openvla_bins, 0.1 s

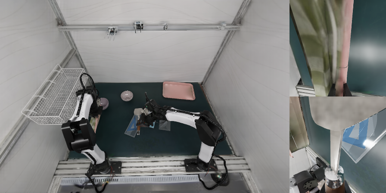R -42 199 825, -74 52 44, 67 46 59, 18. L -339 140 823, -14 64 75, 99 7 12, 9. Camera 877, 0 -64 -77

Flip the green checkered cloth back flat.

128 128 128 128 128 128 13 128 128 128 128 128 128 6
